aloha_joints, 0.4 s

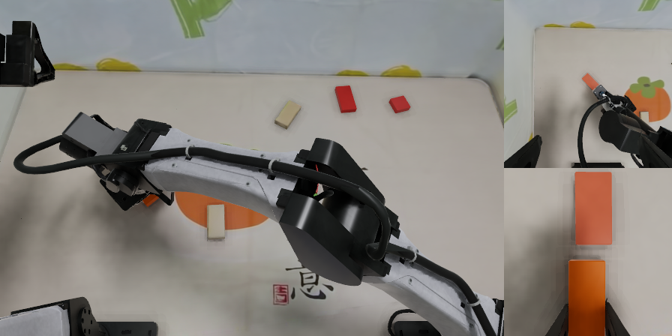R joints 66 150 130 -47 11 20, 273 246 16, 32 27 -91, 68 -73 2, 31. L joints 12 78 98 -85 8 12, 275 319 310, 43 -3 -90, -2 -100 2, 92. Camera -3 45 619, 45 -1 -89, 0 -100 2
[0.211, 1.369, 1.712, -1.491, 0.131, 0.206, 1.00, 1.144, 2.614, 2.265, -0.828, 0.188, 0.346, 0.34]

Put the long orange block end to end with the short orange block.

[0.211, 1.369, 1.712, -1.491, 0.131, 0.206, 1.00, 1.130, 2.668, 2.365, -0.869, 0.164, 0.329, 0.00]
